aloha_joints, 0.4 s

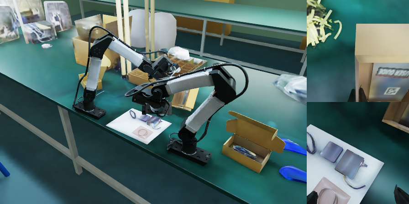R joints 106 60 38 -56 43 72, 59 -104 131, 61 34 -72, 50 -87 1, 91. L joints -54 107 70 -7 -12 -38, 321 -79 122, 59 -46 -67, -31 -89 34, 3. Camera -732 -579 785, 71 44 -55, 53 -85 0
[-0.947, 1.865, 1.225, -0.119, -0.205, -0.665, 0.03, 1.855, 1.052, 0.666, -0.978, 0.752, 1.254, 0.99]

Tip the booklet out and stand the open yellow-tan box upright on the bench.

[-0.956, 1.866, 0.940, 0.511, -0.283, -0.471, 0.01, 1.855, 1.052, 0.666, -0.978, 0.752, 1.254, 1.00]
